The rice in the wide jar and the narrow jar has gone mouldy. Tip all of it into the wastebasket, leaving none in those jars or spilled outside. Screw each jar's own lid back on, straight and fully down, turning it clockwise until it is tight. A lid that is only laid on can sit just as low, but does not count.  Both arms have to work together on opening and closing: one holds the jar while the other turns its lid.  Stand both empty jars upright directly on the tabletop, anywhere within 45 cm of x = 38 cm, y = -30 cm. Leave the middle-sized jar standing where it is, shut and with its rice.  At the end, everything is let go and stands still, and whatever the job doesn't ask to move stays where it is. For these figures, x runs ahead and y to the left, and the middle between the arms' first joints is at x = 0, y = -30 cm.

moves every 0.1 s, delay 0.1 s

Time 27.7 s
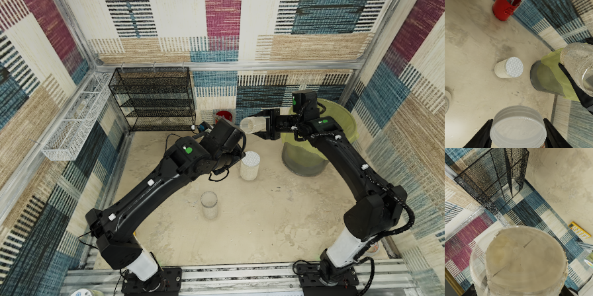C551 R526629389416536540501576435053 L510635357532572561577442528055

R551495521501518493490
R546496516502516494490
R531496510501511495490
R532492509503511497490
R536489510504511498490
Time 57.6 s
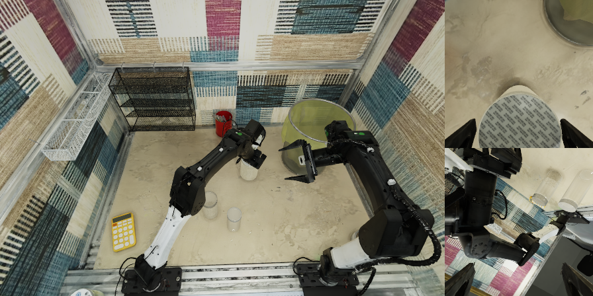C551 R550646355409541510516555418094 L534692392528590535578500437093

hold
L500499500499500500460
L500499500499500500460
L500499499500500500460
L500499499500501500460
L500499499500500500460
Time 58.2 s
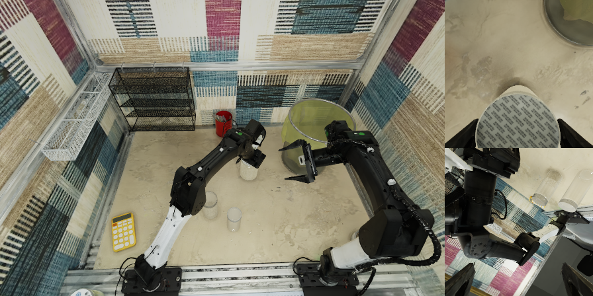C551 R550646355409541510516555418094 L534692392528590534578500437086

L499495500501500499490
L500491499
L500481500503500497490
L500471499505500495490
L497461497509506495490
L495451494513511496490
L493438491517517496490
L494426493522520494490
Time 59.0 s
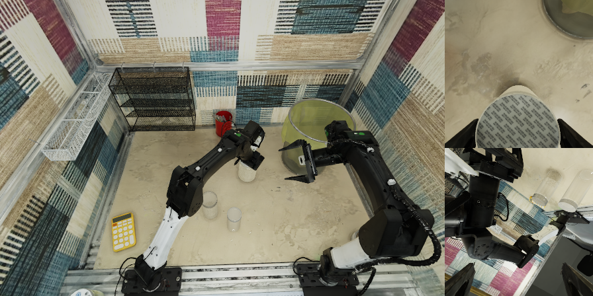C551 R550646355409541510516555418094 L531691390527590534575502433086

L495419493526523492490
L494418492528524491490
L494422490528524491490
L494426488528524491490
L494430485528524491490
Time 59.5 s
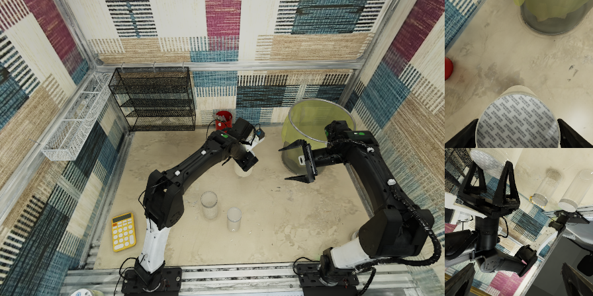C551 R550646355409541510516555418094 L526675383538583542556515419086

L494432483529524491490
R490501505499500501500 L494433480530524491490
R480502510499499502500 L494432479530524490490
R470504519500499502500 L495435479529523490490
R466504525501499503500 L496440481528521490490
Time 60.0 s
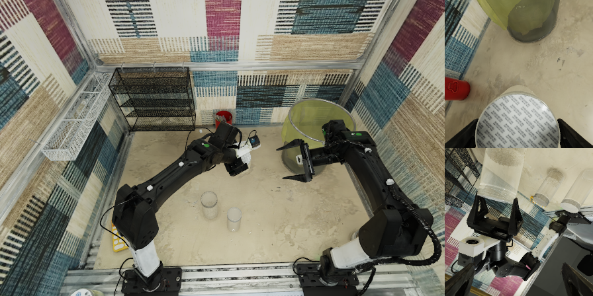C551 R547646356409540509516555418094 L520664373551572546534532412086

R469504530502500503500 L498446483526518490490
R479502525502502502500 L501453489521514491490
R484501523503503502500 L502456491519512491490
R486500521504503502500 L502457492518510490490
R486501520504502502500 L500459490517510491490
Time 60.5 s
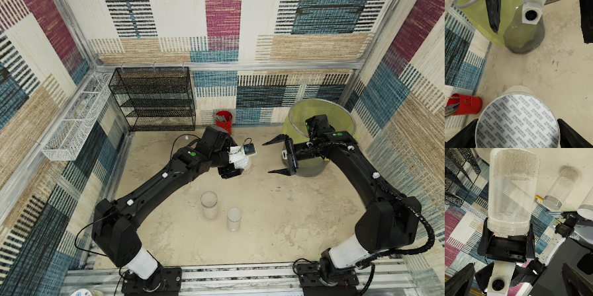C551 R537648364408537508516557419094 L517657367561564547521545413086

R487502518503502501500 L500458491517509491490
R489501516503502501500 L501456493516508490490
R491500513503502501500 L501458494515507490490
R491500512503501501500 L501460494514507491490
R491502511 L501462494514506491490
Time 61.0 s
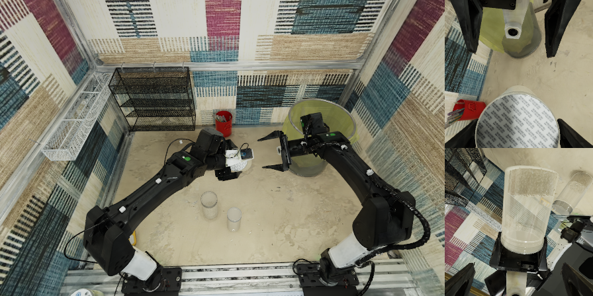C551 R533648369407535511513559421094 L516655364565560547516550415086

R491502511 L501462494514506491490
R492501510 L501462494514506491490
R494498507 L502462496513505491490
R496496506503501500500 L502462498512504491490
R497494504503501500500 L503464499512504491490
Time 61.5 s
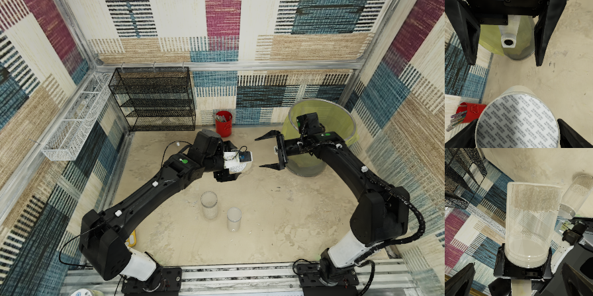C551 R531650371407535511513559420094 L516654362566558547513553416086

R497494504503501500500 L502465499511504491490
R497494503503501500500 L502465499511504491490
R497494503503501500500 L502467499510503492490
R497494502 L503475500508502494490
R499495501 L504487501504501497490
